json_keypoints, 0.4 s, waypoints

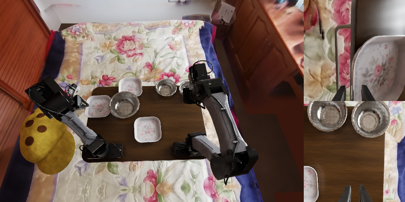R 197 -207 202, 37 -1 -93, 0 -100 1, 13. L 261 358 24, 23 -53 -82, 2 -84 55, 22. Camera -195 -5 890, 48 -2 -87, -3 -100 1
{"right": {"points": [152.3, -205.3, 313.2, 196.8, -190.0, 201.6, 196.8, -223.1, 202.0]}, "left": {"points": [233.2, 421.9, 122.1, 261.6, 340.7, 35.8, 260.6, 376.0, 12.7]}}

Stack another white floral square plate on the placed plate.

{"right": {"points": [152.5, -205.2, 313.3, 197.2, -190.0, 201.7, 197.2, -223.0, 202.1]}, "left": {"points": [233.3, 421.9, 121.9, 261.5, 350.1, 29.5, 261.0, 366.8, 18.5]}}
